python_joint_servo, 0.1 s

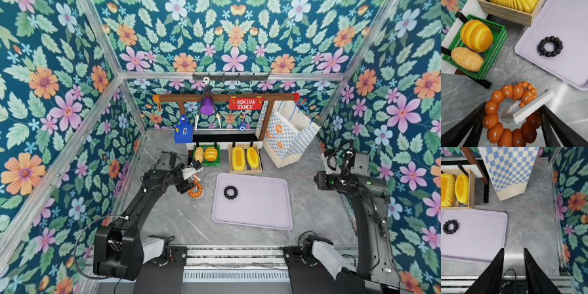R joints -13 55 69 -69 -9 -10, 232 -334 256, 56 1 -83, 0 -100 -1, 33. L joints -7 69 50 -37 23 49, 292 206 147, 43 -43 -79, -85 -48 -20, 76. Camera -127 72 901, 63 -1 -78, 0 -100 1
right.servo_j([-0.234, 0.967, 1.206, -1.206, -0.153, -0.178])
right.gripper.move(0.033)
left.servo_j([-0.129, 1.209, 0.878, -0.641, 0.409, 0.855])
left.gripper.move(0.076)

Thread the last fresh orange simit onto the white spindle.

right.gripper.move(0.032)
left.servo_j([-0.098, 1.250, 0.862, -0.586, 0.564, 0.867])
left.gripper.move(0.071)
